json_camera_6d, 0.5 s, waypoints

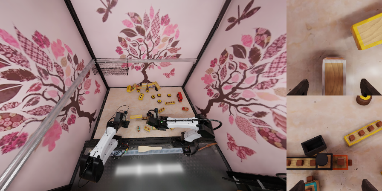R 118 225 809, -4 -7 100, 100 -4 3, 74. L -186 275 830, 15 22 96, 95 25 -20, 68. Camera 871, 0 -64 -77
{"right": {"position": [0.118, 0.225, 0.809], "rotation": [-0.041, -0.997, -0.073, 0.999, -0.043, 0.034], "gripper": 0.074}, "left": {"position": [-0.186, 0.275, 0.830], "rotation": [0.281, -0.944, 0.171, 0.948, 0.245, -0.202], "gripper": 0.068}}

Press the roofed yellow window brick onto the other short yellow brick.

{"right": {"position": [0.118, 0.225, 0.809], "rotation": [-0.041, -0.997, -0.073, 0.999, -0.043, 0.034], "gripper": 0.074}, "left": {"position": [-0.179, 0.270, 0.860], "rotation": [0.282, -0.949, 0.138, 0.947, 0.252, -0.201], "gripper": 0.068}}
